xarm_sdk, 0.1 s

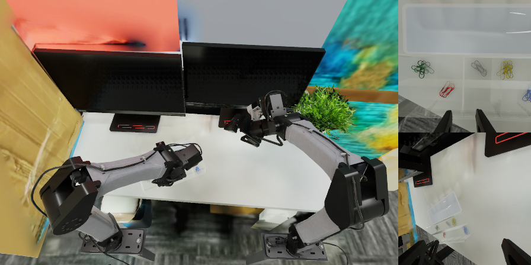R 364 -113 170, 33 59 -74, -8 -76 -64, 92. L 222 138 80, 31 19 -93, 42 -91 -4, 30. Camera -100 22 838, 57 1 -82, 3 -100 1
right.set_servo_cartesian([363.6, -112.8, 169.5, -138.9, -11.8, -16.1])
right.set_gripper_position(850)
left.set_servo_cartesian([222.0, 137.8, 80.4, -177.5, -21.3, 23.8])
left.set_gripper_position(273)

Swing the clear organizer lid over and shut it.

right.set_servo_cartesian([377.0, -72.2, 149.3, -131.5, -9.3, -16.9])
left.set_servo_cartesian([224.3, 142.6, 75.1, -178.7, -25.9, 22.9])
left.set_gripper_position(279)
